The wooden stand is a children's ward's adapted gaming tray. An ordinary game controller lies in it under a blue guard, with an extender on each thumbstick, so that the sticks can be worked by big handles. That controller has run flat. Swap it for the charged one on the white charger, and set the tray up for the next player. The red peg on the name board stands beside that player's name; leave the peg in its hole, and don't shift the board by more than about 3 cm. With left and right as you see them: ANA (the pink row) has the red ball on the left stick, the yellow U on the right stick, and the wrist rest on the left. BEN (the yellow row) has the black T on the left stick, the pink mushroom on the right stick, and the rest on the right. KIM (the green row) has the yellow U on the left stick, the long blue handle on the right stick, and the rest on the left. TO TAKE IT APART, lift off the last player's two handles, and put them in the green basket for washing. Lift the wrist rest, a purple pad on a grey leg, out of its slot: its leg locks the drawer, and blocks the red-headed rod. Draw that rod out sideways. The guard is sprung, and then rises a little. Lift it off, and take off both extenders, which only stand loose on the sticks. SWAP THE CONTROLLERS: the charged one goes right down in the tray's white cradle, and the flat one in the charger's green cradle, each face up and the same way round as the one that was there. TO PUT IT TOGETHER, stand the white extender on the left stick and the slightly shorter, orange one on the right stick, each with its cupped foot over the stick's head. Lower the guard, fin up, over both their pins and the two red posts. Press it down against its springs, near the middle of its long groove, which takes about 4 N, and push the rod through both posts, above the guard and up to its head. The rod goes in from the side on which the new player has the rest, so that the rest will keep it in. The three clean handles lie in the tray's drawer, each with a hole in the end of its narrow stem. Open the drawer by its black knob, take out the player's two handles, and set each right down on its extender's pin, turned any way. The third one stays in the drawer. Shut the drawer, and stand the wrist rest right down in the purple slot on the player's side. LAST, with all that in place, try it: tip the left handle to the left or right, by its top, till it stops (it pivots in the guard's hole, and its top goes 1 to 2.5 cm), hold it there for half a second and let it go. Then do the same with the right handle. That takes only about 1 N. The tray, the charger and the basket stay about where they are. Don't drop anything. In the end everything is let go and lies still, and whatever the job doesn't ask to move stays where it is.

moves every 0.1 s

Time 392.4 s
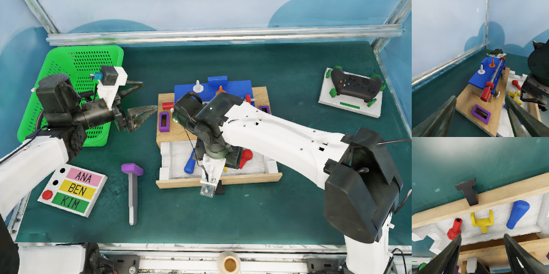C562 R501660318503600510403500525069 L460624345585520549550502413079

R503503498
R503503498
R503503498
R503502498
R503502498
R503502498
R503502498
R503502498
R502502498
R501511502
R499519505
R499519505
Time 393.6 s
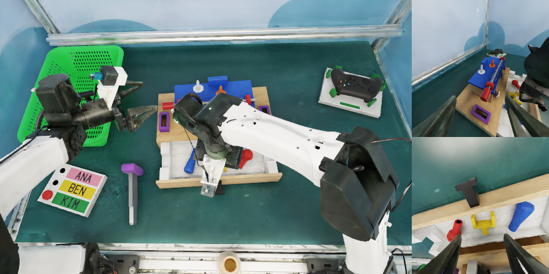C562 R502663318504600508403502526069 L460624345585520549550502413079

R499520504
R499518502
R499518502
R499518503
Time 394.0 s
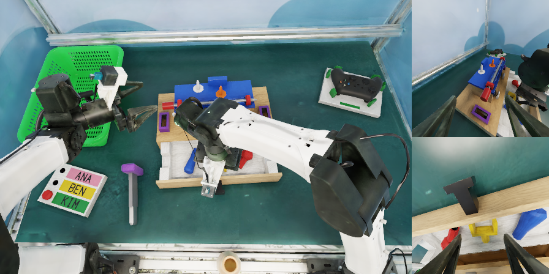C562 R502667319504600508403502526069 L460624345585521549550502413079

R499514502
R499512502
R499511502
R500512501
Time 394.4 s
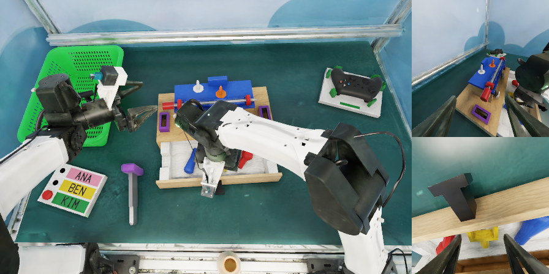C562 R502670320504600509403502526069 L460624345585521549550502413079

R501514501
R501513500
R501510501
R500507500
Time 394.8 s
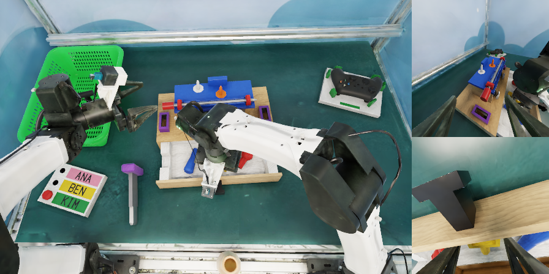C562 R502672320504600508403502526069 L460624345585521549550502413079

R501505500
R501505499
R501505499
R502505499
R501505499
R501505499
R502505498
R501504499
R502504499
R501504499
R501504499
R501504499
R501504499
R501504499
R501504499
R501503499
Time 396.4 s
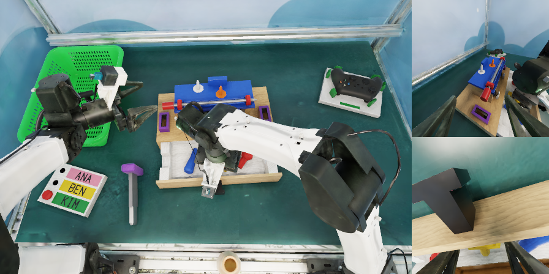C562 R502673320504600508403502526069 L460624345585521549550502413079

R501502499
hold
hold
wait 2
R500500500500500500495
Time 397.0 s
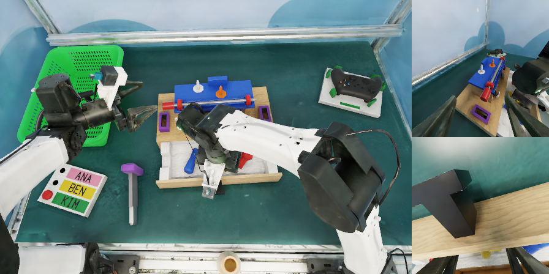C562 R502674320504600508403502525068 L460624345585521549550502413079

R500499500500500500495
R500499500500500500490
R500500500500500500490
R500499500500500500490
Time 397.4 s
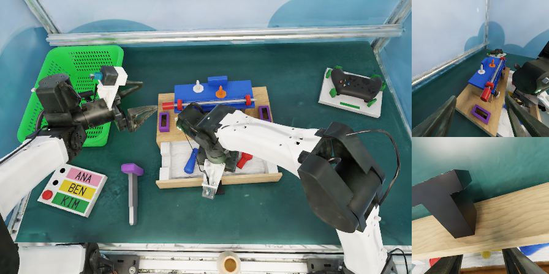C562 R502674320504600508403502525056 L460624345585521549550502413079

R500499500500500500490
R500499500500500500490
R500500500500500500490
R500499500500500500495
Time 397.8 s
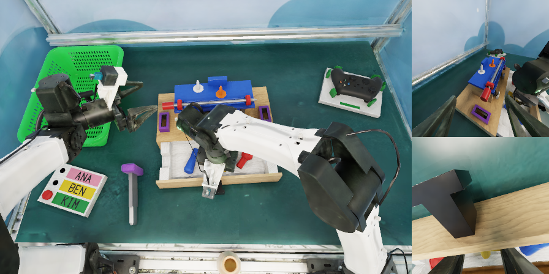C562 R502674320504600508403502525052 L460624345585521549550502413079

R500499500500500500495
R499490499500500500495
R499480497500499500505
R498461496501500501500
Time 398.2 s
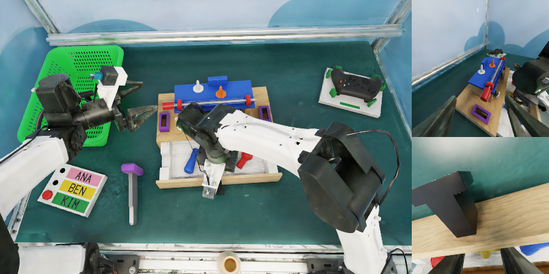C562 R502673319505600507403503525052 L460624345585521549550502413079

R497442496
R496434500504507507500
R498432503505514511500
R499442504506519514500
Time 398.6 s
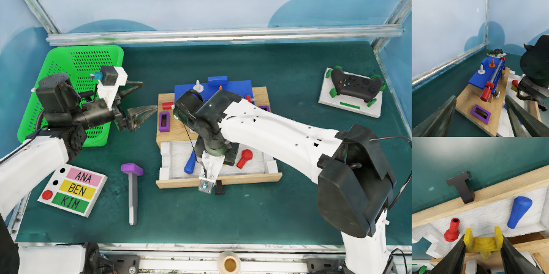C562 R501660320501600509405498531052 L460624345585521549550502413079

R497451506506521516500
R496459510507523517500
R495462511508524519500
R494464511508524519500
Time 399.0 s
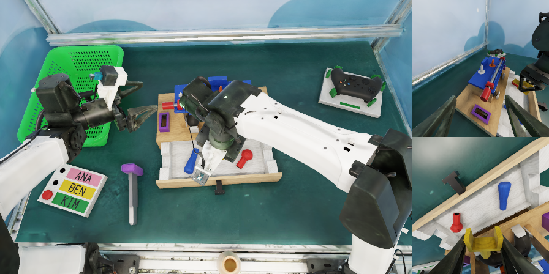C562 R502652321492599515414486549052 L460624345585521549550502413079

R491462512508524520500
R490460514509524522500
R490460514508525522500
R491460514508524523500
